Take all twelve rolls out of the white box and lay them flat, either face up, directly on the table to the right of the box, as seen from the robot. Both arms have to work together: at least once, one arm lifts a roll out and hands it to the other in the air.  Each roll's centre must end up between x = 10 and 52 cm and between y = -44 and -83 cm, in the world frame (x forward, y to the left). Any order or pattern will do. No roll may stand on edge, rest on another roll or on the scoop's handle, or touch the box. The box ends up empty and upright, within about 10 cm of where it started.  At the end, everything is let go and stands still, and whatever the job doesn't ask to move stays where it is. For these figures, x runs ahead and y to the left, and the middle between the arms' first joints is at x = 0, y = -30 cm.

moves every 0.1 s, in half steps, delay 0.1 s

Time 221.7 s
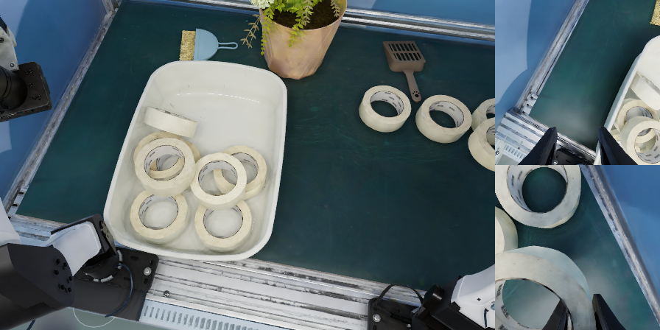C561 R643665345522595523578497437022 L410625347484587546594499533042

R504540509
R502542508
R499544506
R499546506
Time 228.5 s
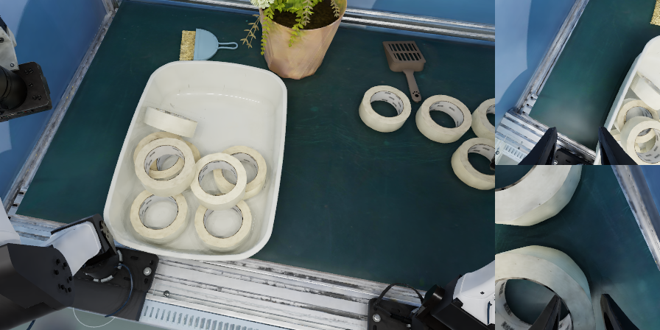C561 R643682346517596523578501437037 L410625347484587546594499533042

R497398505
R469400510500494498500
R444410515500488498500
R420436517496482499500
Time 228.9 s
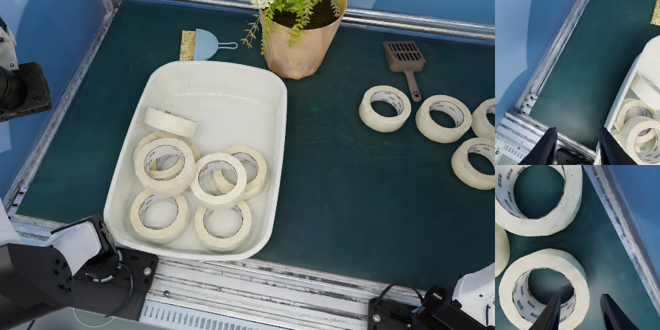C561 R642669349519595526579501439037 L410625347484587546594499533042

R408454522496480499500
R411460525497480496500
R442468515499488496500
R443466513501488496500
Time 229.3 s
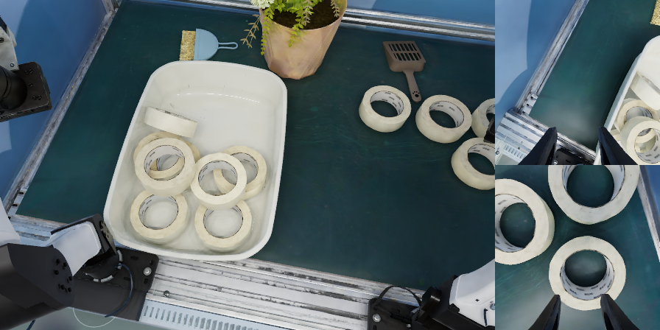C561 R627664354514595527587501450037 L410625347484587546594499533042

R439466512501488494500
R423462513503484493500
R435468510501486496500
R435472502501488496500
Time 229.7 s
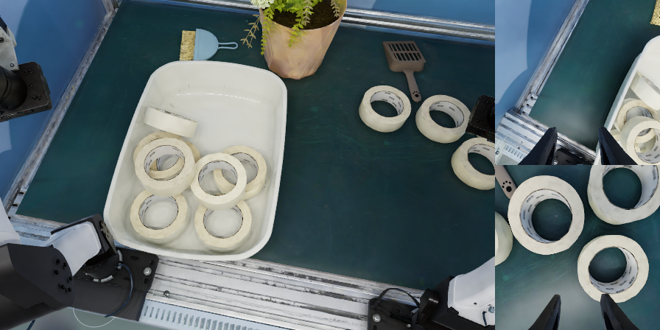C561 R616660358513594531591501459037 L410625347484587546594499533042

R432476497499488496500
R420474497501484494500
R432478497501486496500
R435478490499486496500
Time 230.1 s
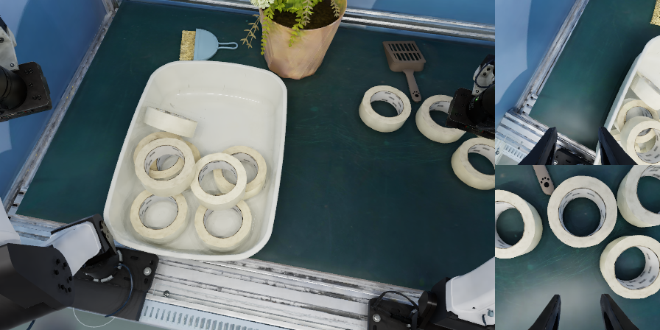C561 R604657360511593534595501468037 L410625347484587546594499533042

R434480486499486494500
R422478484499484494500
R432480486499486496500
R437480481501488496500
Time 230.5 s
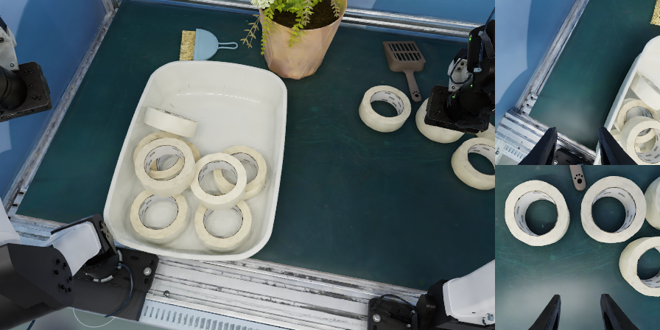C561 R592654360508593536597500478037 L410625347484587546594499533042

R437482477501488496500
R426478473501484494500
R437480479501486496500
R441480477501486496500
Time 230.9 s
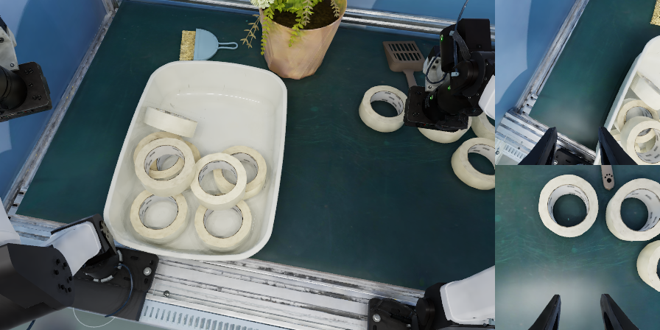C561 R580651358505592538599500488037 L410625347484587546594499533042

R440480475501486496500
R429476471503484493500
R440480475503486495500
R445478478503488495500
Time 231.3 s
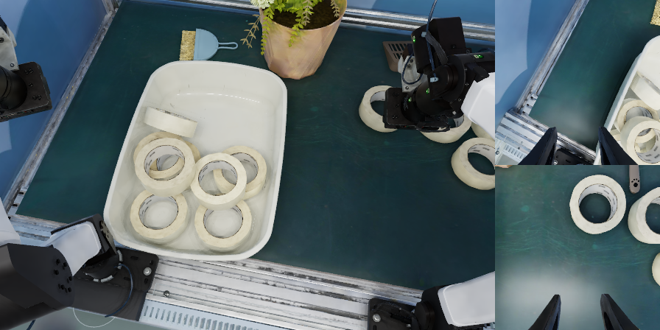C561 R570649356502592540600499496037 L410625347484587546594499533042

R444478482501488496500
R432472485503484495500
R443470490503486495500
R444464496506488497500
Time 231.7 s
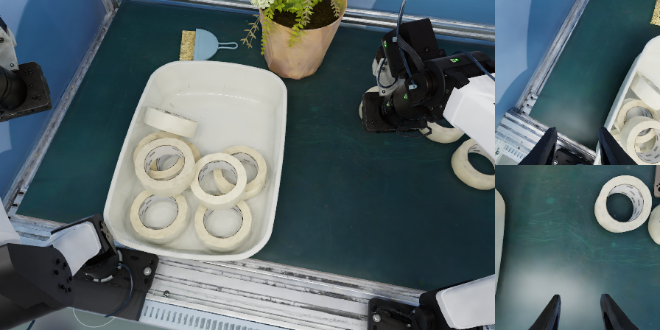C561 R558646353497591541600499508037 L410625347484587546594499533042

R442464495506488497500
R427464493506484497500
R440476493503488495500
R444478492503488495500
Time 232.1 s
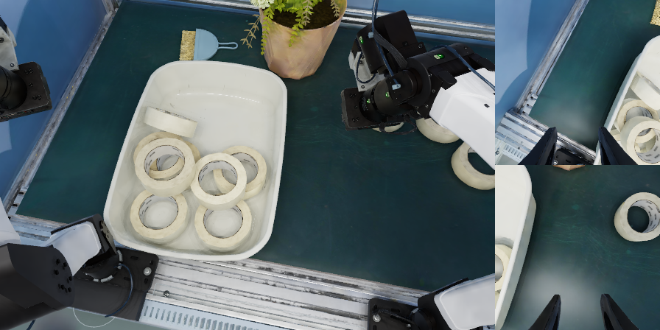C561 R546641353492590543598500518037 L410625347484587546594499533042

R443478489503488495500
R428472483503484495500
R442476487504488497500
R444478484503490495500
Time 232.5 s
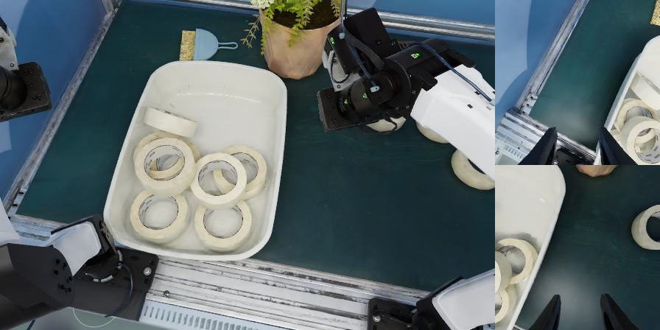C561 R535637350488589544596500527037 L410625347484587546594499533042

R443478480503490495500
R430472475503486495500
R445478478504488497500
R448480482504490497500
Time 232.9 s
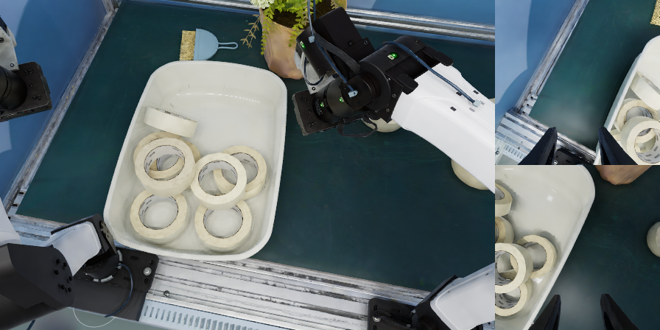C561 R524634346483588544593500536037 L410625347484587546594499533042

R442482485504490497500
R426476486504486497500
R415480492504486497500
R417486504504490497500
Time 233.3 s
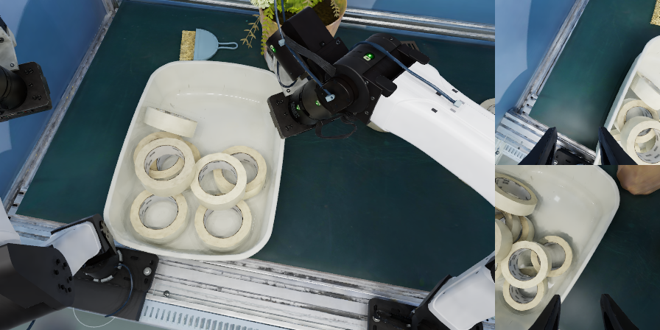C561 R512631344479587543590500544037 L410625347484587546594499533042

R421494511504492497500
R449498510503496495500
R449502510503496495500
R441504511503496495500
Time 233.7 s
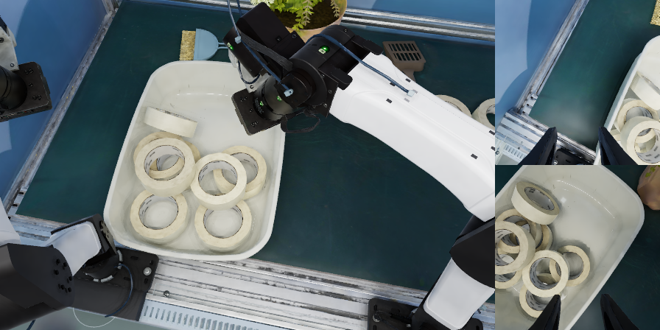C561 R501630345476587543587500548037 L410625347484587546594499533042

R422504517504494497500
R437510510504496497500
R440516505501496496500
R438516504503496495500
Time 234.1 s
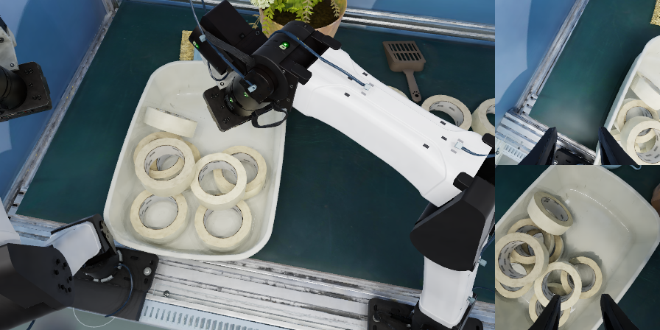C561 R490632347474587542585500552037 L410625347484587546594499533042

R420516509504494499500
R438520504504496497500
R442528497501496496500
R442530497503496495500
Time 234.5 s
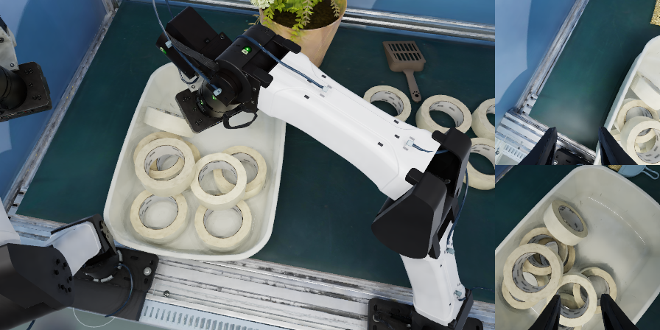C561 R478635348472586542583500556037 L410625347484587546594499533042

R436528496504494497500
R446530494504496497500
R462534495
R475530497503500495500
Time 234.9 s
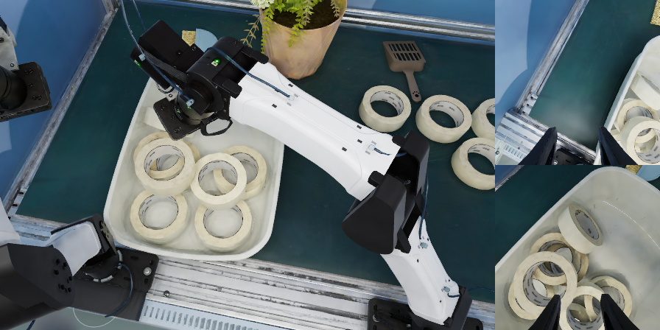C561 R469640347470586540581500559037 L410625347484587546594499533042

R476524501
R474524503504500499500
R474520503
R476516503507500503500
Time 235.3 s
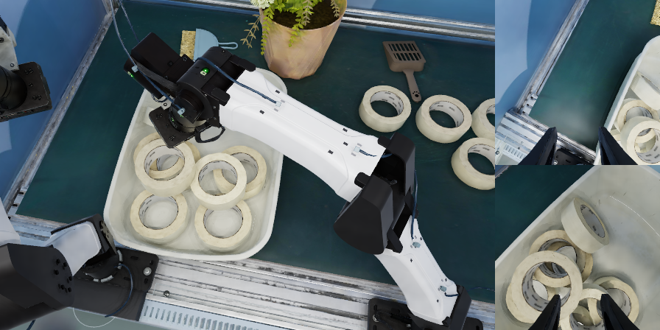C561 R468643347471587540580500559037 L410625347484587546594499533042

R480514502507500503500
R484520501
R490520500
R490508500
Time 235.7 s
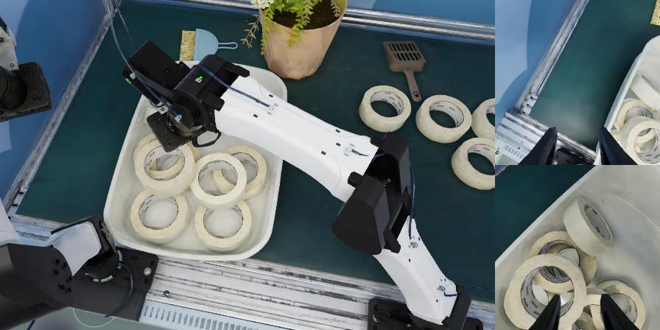C561 R466647347471587540580500560037 L410625347484587546594499533042

R492498500
R490486502507502503500
R492488500507500503500
R494488499
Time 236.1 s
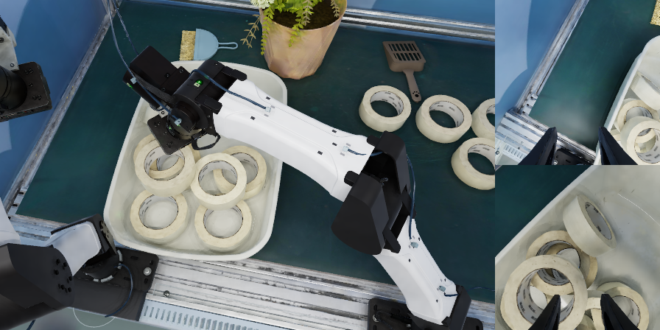C561 R466649347471587540580500560037 L410625347484587546594499533042

R494488499
R495488497
R495488497
R497488496
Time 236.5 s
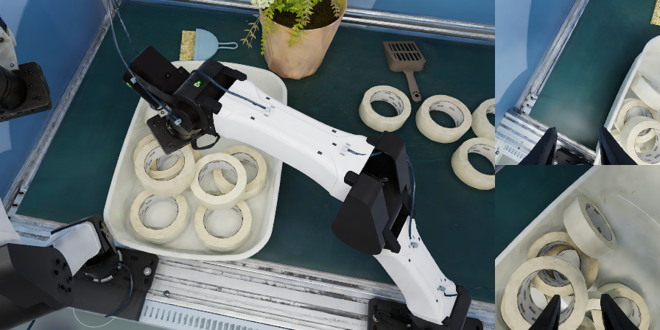C561 R465649347470587540580500560037 L410625347484587546594499533042

R497488496
R495488497
R495488497
R495486497
R495486497
R495486497
R495486497
R495486497
R498488498
R498488500
R502490502
R503488504
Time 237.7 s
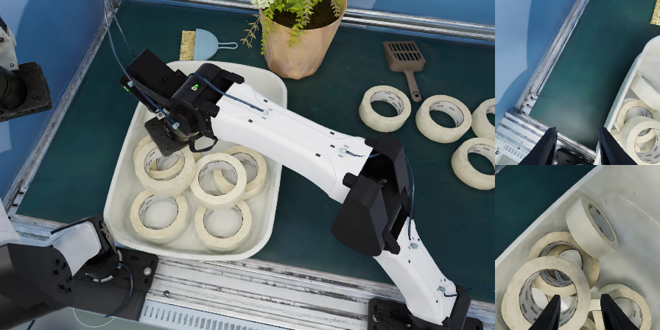C561 R465649347470586541580499560037 L410625347484587546594499533042

R502488502
R502488502
R502488502
R502488502
R502488502
R502494502502502502526
R502500502502502502526
R502514502503502504514
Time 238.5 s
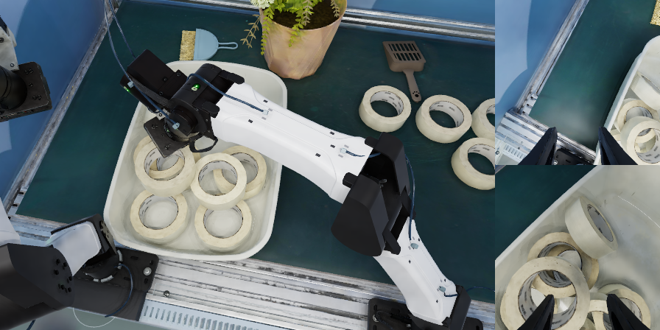C561 R465649347471586541580498560062 L410625347484587546594499533042

R501524504
R499530504503500506500
R495530507505500507500
R494528509506500509500
